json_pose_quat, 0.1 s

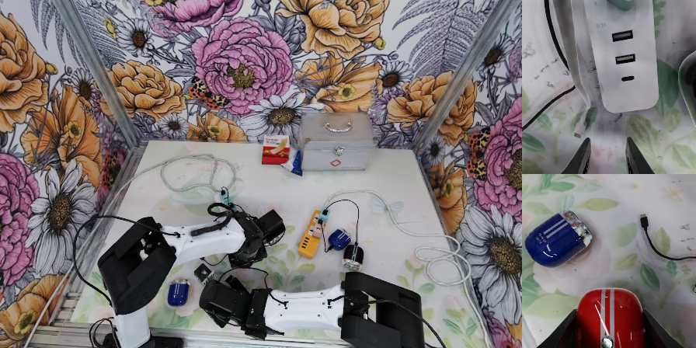R 139 134 44, 39 53 -75, 80 -60 -1, 57. L 253 66 29, 19 10 -98, 37 -93 -3, 31. Camera -72 -7 836, 62 4 -78, 6 -100 -1
{"right": {"position": [0.139, 0.134, 0.044], "rotation": [0.161, -0.839, -0.415, -0.313], "gripper": 0.057}, "left": {"position": [0.253, 0.066, 0.029], "rotation": [0.033, -0.976, -0.188, -0.105], "gripper": 0.031}}

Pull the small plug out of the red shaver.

{"right": {"position": [0.135, 0.125, 0.024], "rotation": [0.148, -0.843, -0.430, -0.288], "gripper": 0.044}, "left": {"position": [0.259, 0.066, 0.076], "rotation": [0.022, -0.976, -0.181, -0.116], "gripper": 0.032}}
